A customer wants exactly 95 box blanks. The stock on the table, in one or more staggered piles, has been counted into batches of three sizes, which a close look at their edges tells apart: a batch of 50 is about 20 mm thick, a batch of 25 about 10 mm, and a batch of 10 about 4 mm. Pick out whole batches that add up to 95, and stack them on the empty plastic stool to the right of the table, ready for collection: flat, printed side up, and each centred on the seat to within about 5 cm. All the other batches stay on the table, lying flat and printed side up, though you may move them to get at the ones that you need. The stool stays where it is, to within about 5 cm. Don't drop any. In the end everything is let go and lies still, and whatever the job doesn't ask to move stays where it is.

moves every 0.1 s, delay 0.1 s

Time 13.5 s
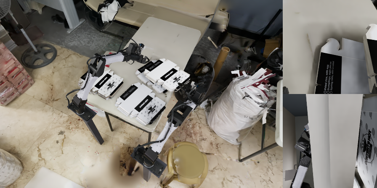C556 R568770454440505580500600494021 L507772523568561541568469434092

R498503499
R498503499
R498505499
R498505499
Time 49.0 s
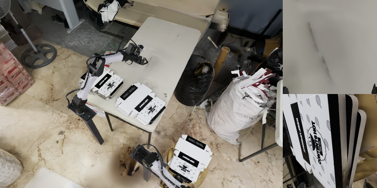C556 R564851303545564562461577450061 L504775521566566536567469433092

R500499502
R500499502
R500499502
hold
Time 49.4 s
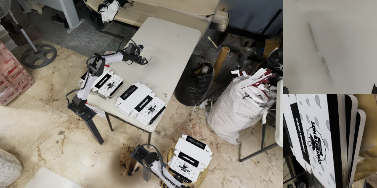C556 R564851303545564562461577450061 L504775521566566536567469433092

hold
R502483501501500499500
R503467502502500498500
R512441506506497494495 L495498485497501502460
R521426512510495489495 L491496469495501505460
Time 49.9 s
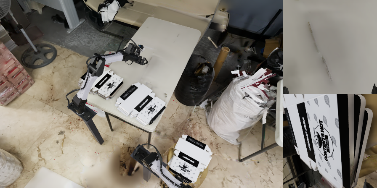C556 R564845304545563563460578451059 L504775521566566536567469433081

R530422526514490484481 L483493444492502510480
R534423538517487481483 L479489428490502513500
R531430553519482483492 L473492423490502514500
R530435559518480483500 L469497425490501515500
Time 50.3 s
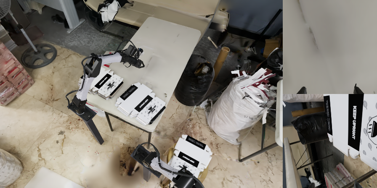C556 R570820314540546579471588463040 L499772502559576527568470433051

R524444566516477484500 L461508427490500517500
R516450571515475486500 L458515430490500518500
R502458575514473489500 L454521432490500518500
R493464577513472490500 L452523435491500518500
